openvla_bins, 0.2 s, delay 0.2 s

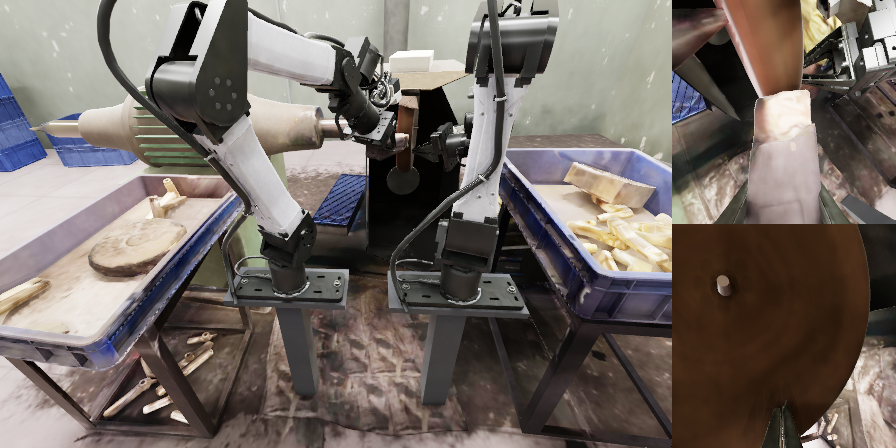R 209 -190 807, -73 -6 68, 36 82 45, 0. L 109 -180 716, 52 31 79, 73 32 -61, 41. Camera 762, -6 -84 -54

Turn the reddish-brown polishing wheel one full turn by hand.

131 124 142 147 135 115 0 128 128 128 128 128 128 0
